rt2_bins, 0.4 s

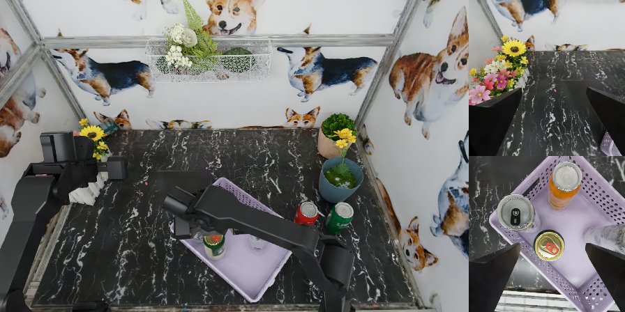R 218 10 168, 33 2 -94, 6 -100 0, 86. L 355 308 289, 77 0 -64, -1 -100 0, 86. Camera -114 -44 880, 63 -1 -77, -2 -100 -1

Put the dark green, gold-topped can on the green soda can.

0 128 129 124 128 128 128 0 128 128 128 128 128 128 0
